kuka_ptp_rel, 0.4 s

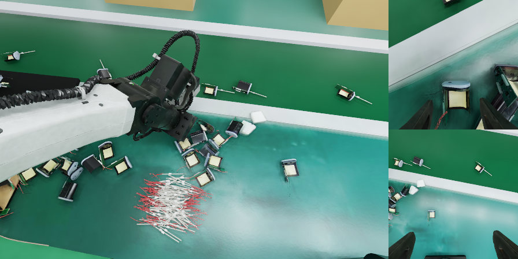R joints -14 76 98 -85 -6 -12, 266 -356 310, 47 0 -88, -1 -100 0, 94. L joints -37 116 77 -27 -1 -1, 371 29 28, 34 -24 -91, -59 -81 0, 58. Camera 113 3 509, 44 -2 -90, -5 -100 0

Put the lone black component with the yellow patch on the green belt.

L: PTP_REL {A1 -0.02, A2 1.28, A3 -0.76, A4 2.19, A5 0.03, A6 0.09}
L: GRIP(57.0)
